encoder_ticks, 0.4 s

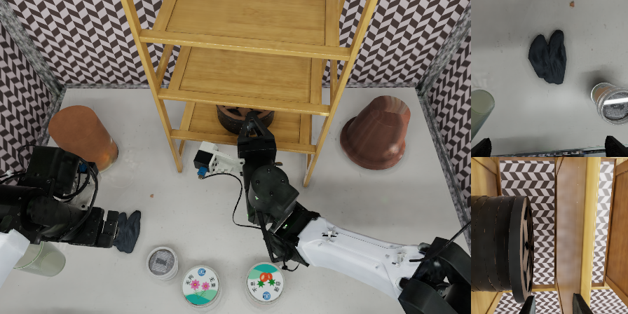R joints 48 96 54 47 43 -94, 399 -31 284, 99 9 4, -5 1 100, 31. L joints -6 68 63 -73 -1 -1, 220 283 178, 20 -2 -98, -9 -100 0, 94. Camera 2 -8 830, 51 1 -86, 1 -100 -1
2598,3144,2663,2582,2534,979,31,1976,2818,2770,1214,2042,2036,94

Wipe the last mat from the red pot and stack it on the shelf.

2597,3187,2666,2576,2535,1008,6,1976,2818,2770,1214,2042,2036,94
